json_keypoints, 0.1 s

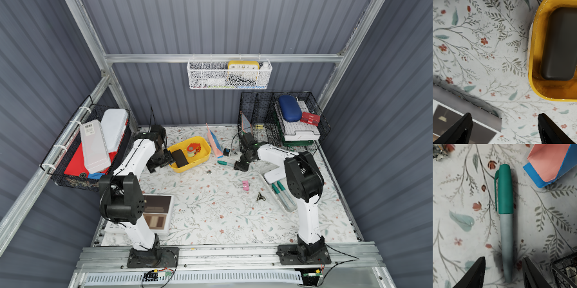R 425 -66 32, 23 37 -90, 94 -32 11, 39. L 359 304 129, 15 8 -99, 51 -86 1, 73. Camera -123 55 895, 63 -1 -78, -2 -100 0
{"right": {"points": [396.8, -109.7, 140.6, 396.7, -56.2, 29.1, 452.5, -75.4, 35.7]}, "left": {"points": [340.7, 294.2, 247.7, 382.0, 263.4, 129.8, 335.0, 343.6, 129.0]}}

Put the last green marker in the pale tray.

{"right": {"points": [403.9, -101.8, 127.1, 406.5, -46.5, 16.6, 462.3, -66.5, 24.0]}, "left": {"points": [340.7, 294.3, 247.8, 381.8, 263.9, 129.8, 335.1, 343.4, 129.1]}}
